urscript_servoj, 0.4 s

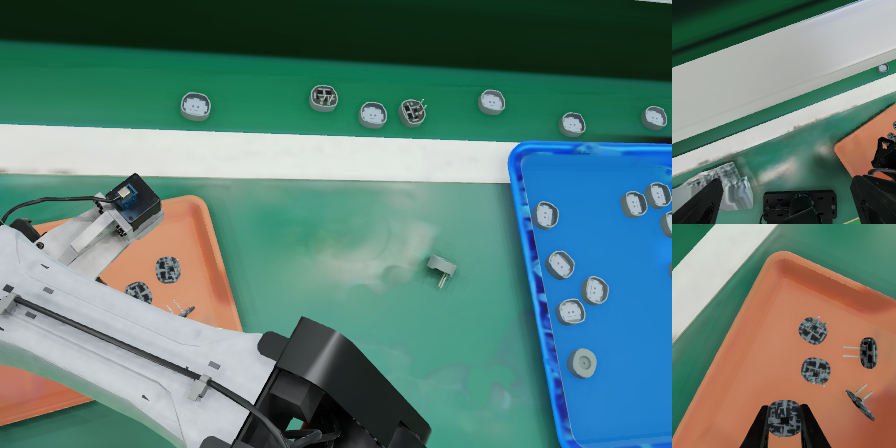R joints 78 137 113 -76 29 111, 169 82 35, 44 -26 -86, -51 -86 0, 24. L joints 22 62 90 -92 11 20, 189 353 302, 47 -1 -88, 0 -100 1, 94. Camera 0 1 705, 40 -15 -90, 25 -93 26
servoj([1.3546, 2.3877, 1.9661, -1.3347, 0.5101, 1.9338]) # right
rq_move(191) # right
servoj([0.3853, 1.0871, 1.5728, -1.6036, 0.1874, 0.3423]) # left
rq_move(1) # left

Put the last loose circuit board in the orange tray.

servoj([1.3637, 2.4003, 1.9237, -1.2846, 0.5280, 1.9177]) # right
rq_move(210) # right
rq_move(0) # left
